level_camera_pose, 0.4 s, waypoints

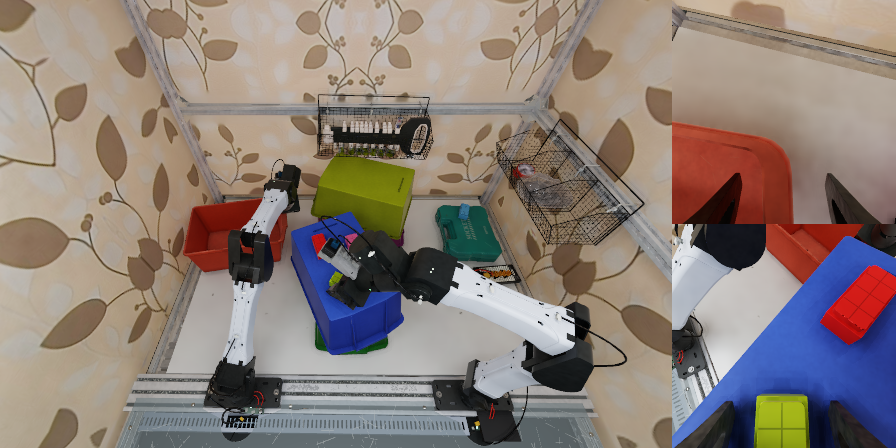R 0 595 329, -61 71 34, 48 -1 88, 67. L -212 780 740, -29 82 50, 94 14 32, 61. Camera 888, -1 76 65, 100 1 0
R500649332439571534548499588067 L447695435471582550594514532061

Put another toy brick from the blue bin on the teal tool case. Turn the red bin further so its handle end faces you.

L447694436471581551594514532061
